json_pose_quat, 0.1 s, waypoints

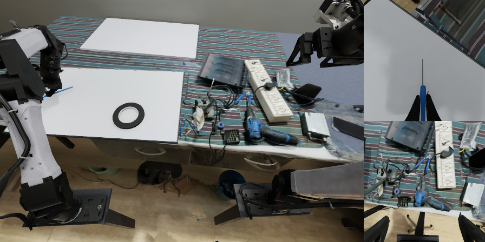R 274 -351 320, 48 2 -88, 0 -100 -3, 92. L 427 520 74, -17 51 -85, 86 49 12, 7. Camera -82 -1 561, 59 -5 -81, -4 -100 3
{"right": {"position": [0.274, -0.351, 0.320], "rotation": [0.012, -0.968, 0.006, -0.249], "gripper": 0.092}, "left": {"position": [0.427, 0.520, 0.074], "rotation": [0.205, -0.467, -0.839, -0.188], "gripper": 0.007}}

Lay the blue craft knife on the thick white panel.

{"left": {"position": [0.429, 0.517, 0.065], "rotation": [0.209, -0.465, -0.840, -0.185], "gripper": 0.000}}
